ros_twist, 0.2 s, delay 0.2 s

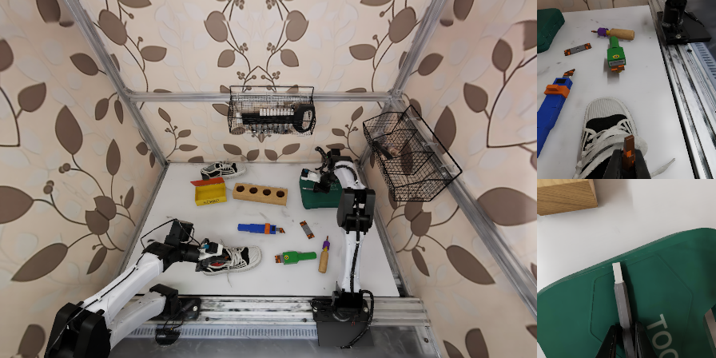R 503 -272 68, 17 33 -93, 94 -33 6, 16. L 144 116 130, 2 -87 -49, -100 2 -8, 8. Camera -123 -57 912, 63 1 -77, 1 -100 -1

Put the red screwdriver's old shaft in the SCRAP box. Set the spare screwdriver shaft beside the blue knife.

right_twist: {linear: {x: 0.000, y: 0.000, z: 0.000}, angular: {x: 0.02, y: 0.02, z: -0.01}}
right_gripper: {position: 0.000}
left_twist: {linear: {x: 0.004, y: -0.004, z: 0.012}, angular: {x: 0.00, y: 0.00, z: 0.00}}
left_gripper: {position: 0.000}
